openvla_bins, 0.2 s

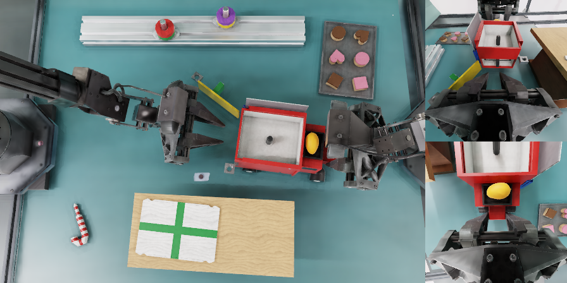R 235 23 753, -37 16 91, 14 -97 22, 40. L 13 -17 768, 91 20 37, -12 97 -23, 28. Camera 796, -4 -23 -97

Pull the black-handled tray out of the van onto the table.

128 128 128 128 128 128 84 133 130 128 129 132 129 98
